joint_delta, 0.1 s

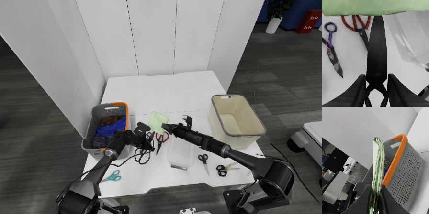R joints 39 89 -58 -43 -24 90, 342 35 330, 58 80 -13, 43 -44 -79, 7. L joints -23 81 -65 -17 54 23, 300 137 233, 32 -36 -88, -63 -77 9, 26. Camera -94 70 936, 69 -3 -73, -7 -100 -3

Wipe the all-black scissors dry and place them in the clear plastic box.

R562497543703504319493 L500500500500500500474
